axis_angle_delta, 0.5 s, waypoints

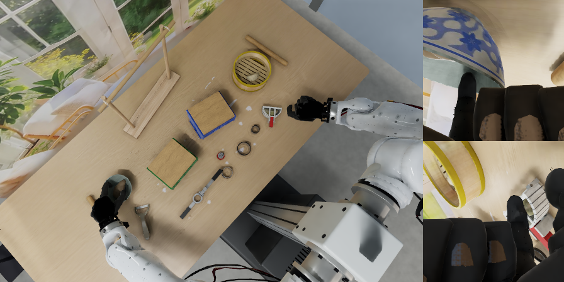R 253 -372 69, 21 -9 -97, -86 -49 -14, 27, tips -7 -134 177, 0 -181 182, 3 -140 115, 13 -136 104, 23 -130 90. L 568 353 50, 18 -75 -63, 94 33 -12, 40, tips -35 125 185, -32 188 186, -9 137 114, 2 136 103, 13 133 91. Camera 287 129 1130, 12 -16 -98, -75 -66 1

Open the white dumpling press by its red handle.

right position: 0.2 6.4 -0.8; rotation: -0.72 0.45 0.54 10.8; gripper: 2.9; thumb: 0.0 0.0 0.0; index: 0.0 0.0 0.0
left position: 0.1 -0.1 4.0; rotation: 0.14 -0.93 -0.35 0.5; gripper: 4.2; thumb: 0.0 0.0 0.0
